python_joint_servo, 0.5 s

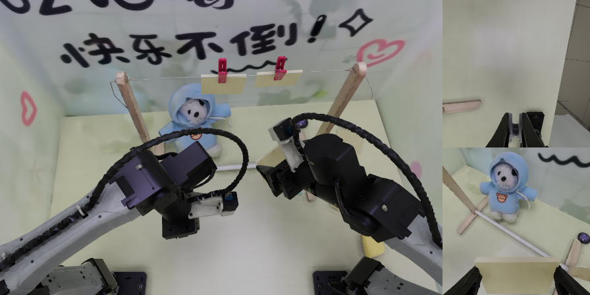R joints 43 62 61 -39 2 5, 243 -93 253, 59 49 -64, 61 -79 -4, 77. L joints -52 82 79 -82 15 29, 118 83 196, -14 -23 -96, -98 -11 17, 15. Camera -11 21 872, 41 0 -91, 0 -100 0
right.servo_j([0.746, 1.077, 1.057, -0.681, 0.042, 0.093])
right.gripper.move(0.077)
left.servo_j([-0.915, 1.426, 1.381, -1.426, 0.262, 0.504])
left.gripper.move(0.015)

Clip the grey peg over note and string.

right.servo_j([0.828, 1.092, 1.057, -0.565, 0.219, 0.013])
right.gripper.move(0.071)
left.servo_j([-0.688, 1.311, 1.763, -1.470, 0.599, 0.691])
left.gripper.move(0.010)
